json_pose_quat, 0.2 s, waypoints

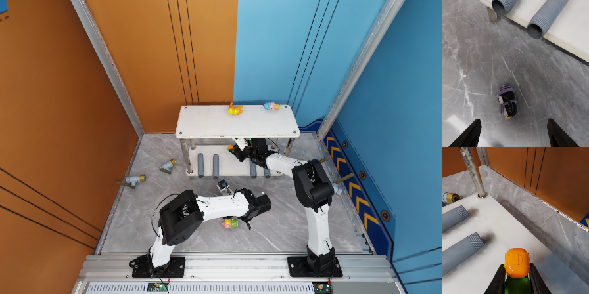R 517 -3 123, 58 67 -47, 76 -64 1, 27. L 243 37 88, 59 37 -72, 56 -83 3, 72. Camera -124 53 893, 65 1 -76, 0 -100 -1
{"right": {"position": [0.517, -0.003, 0.123], "rotation": [0.213, -0.775, -0.364, -0.471], "gripper": 0.027}, "left": {"position": [0.243, 0.037, 0.088], "rotation": [0.094, -0.885, -0.278, -0.362], "gripper": 0.072}}

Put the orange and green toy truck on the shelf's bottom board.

{"right": {"position": [0.522, 0.013, 0.107], "rotation": [0.227, -0.776, -0.376, -0.454], "gripper": 0.000}, "left": {"position": [0.241, 0.048, 0.081], "rotation": [0.123, -0.882, -0.273, -0.364]}}
